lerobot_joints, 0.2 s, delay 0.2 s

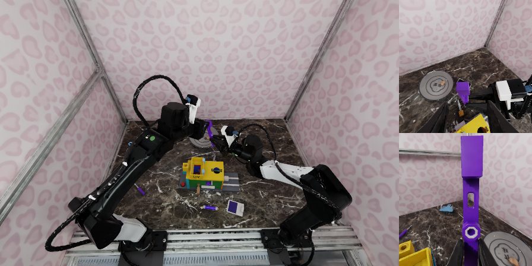R joints 30 90 46 44 -26 -2, 365 -6 255, 55 83 -2, 83 -55 3, 16. L joints -36 78 89 -34 4 -11, 337 49 389, 70 -58 -41, -55 -81 21, 49. Camera -140 64 874, 66 -1 -75, -2 -100 0
{"right_j1.pos": 29.9, "right_j2.pos": 90.2, "right_j3.pos": 46.1, "right_j4.pos": 44.1, "right_j5.pos": -26.1, "right_j6.pos": -1.8, "right_grip.pos": 16, "left_j1.pos": -36.2, "left_j2.pos": 78.5, "left_j3.pos": 89.5, "left_j4.pos": -34.2, "left_j5.pos": 3.6, "left_j6.pos": -11.1, "left_grip.pos": 51}

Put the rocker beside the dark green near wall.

{"right_j1.pos": 30.2, "right_j2.pos": 90.5, "right_j3.pos": 47.5, "right_j4.pos": 47.6, "right_j5.pos": -26.0, "right_j6.pos": -1.7, "right_grip.pos": 0, "left_j1.pos": -36.2, "left_j2.pos": 78.5, "left_j3.pos": 89.5, "left_j4.pos": -34.2, "left_j5.pos": 3.6, "left_j6.pos": -11.1, "left_grip.pos": 52}
